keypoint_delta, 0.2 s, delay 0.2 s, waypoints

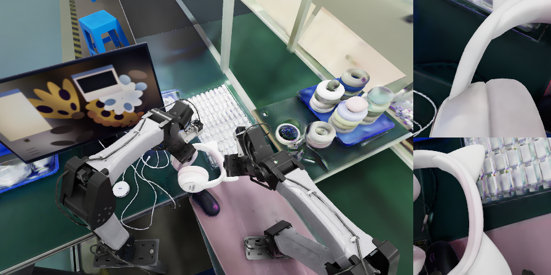R 83 656 347, -30 83 48, 95 22 21, 61. L -92 698 408, 16 98 15, 73 -1 -68, 54. Camera 834, -1 82 57, 100 1 0

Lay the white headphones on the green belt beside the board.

R497496500505495511496494507 L502486501477498537536496483
